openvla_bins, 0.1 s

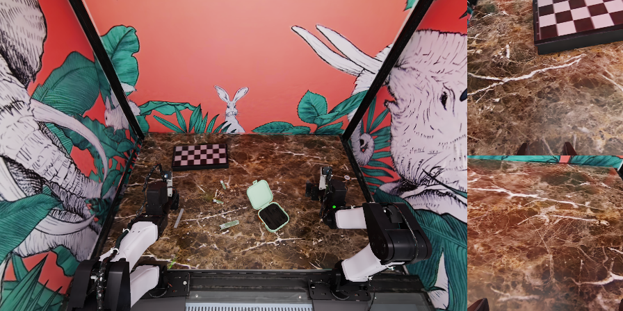R 373 119 943, 12 -39 91, 99 -1 -14, 91. L -263 145 880, -11 -26 96, 98 12 15, 24. Camera 880, 1 -63 -78

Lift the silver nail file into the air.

128 128 128 128 128 128 255 130 136 121 114 131 129 65
